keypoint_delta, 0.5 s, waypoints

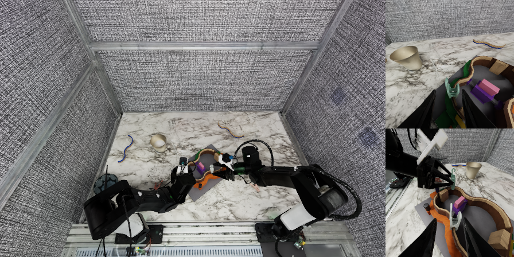R 111 779 386, -93 34 12, 13 0 99, 45. L -45 786 403, 8 37 93, 99 4 -10, 45. Camera 880, 0 77 64, 100 0 0

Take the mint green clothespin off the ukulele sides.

R497494505506499553496498464 L506492505463490506553495499
